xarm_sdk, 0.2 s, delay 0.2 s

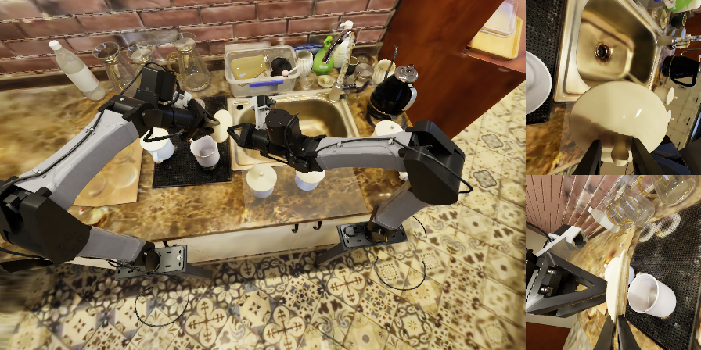R 302 56 232, 60 77 -23, 36 -52 -78, 5. L 326 110 233, 31 -64 -71, 21 -68 70, 29. Camera -119 16 761, 45 -5 -89, -13 -99 -1
right.set_servo_cartesian([301.9, 55.6, 231.7, -106.6, -35.5, -28.3])
right.set_gripper_position(47)
left.set_servo_cartesian([325.6, 110.4, 232.7, 135.1, -4.7, 21.6])
left.set_gripper_position(270)

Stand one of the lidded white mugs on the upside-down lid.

right.set_servo_cartesian([302.1, 55.6, 226.2, -110.2, -40.7, -25.9])
right.set_gripper_position(0)
left.set_servo_cartesian([310.6, 183.3, 233.4, 145.8, -14.1, 15.7])
left.set_gripper_position(275)
